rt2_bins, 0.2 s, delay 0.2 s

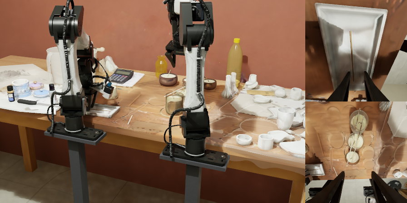R 322 -75 204, 22 -2 -97, -5 -100 1, 60. L 200 277 23, -3 -10 -99, -100 -9 4, 30. Camera -957 -442 602, 86 33 -38, 36 -93 0

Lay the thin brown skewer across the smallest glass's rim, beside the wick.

0 128 128 128 128 128 128 94 127 128 128 128 129 128 184
